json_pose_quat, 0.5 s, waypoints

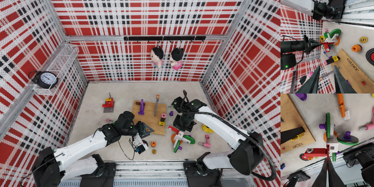R 192 -189 154, 0 1 -100, -52 -85 -1, 4. L 152 3 203, 9 -87 -48, -14 47 -87, 35. Camera -126 56 880, 64 0 -77, -1 -100 0
{"right": {"position": [0.192, -0.189, 0.154], "rotation": [0.005, -0.963, 0.270, 0.001], "gripper": 0.004}, "left": {"position": [0.152, 0.003, 0.203], "rotation": [0.002, -0.083, 0.856, -0.510], "gripper": 0.035}}

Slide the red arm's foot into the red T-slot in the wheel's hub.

{"right": {"position": [0.192, -0.190, 0.150], "rotation": [0.003, -0.963, 0.270, 0.000], "gripper": 0.000}, "left": {"rotation": [0.002, -0.082, 0.856, -0.510]}}
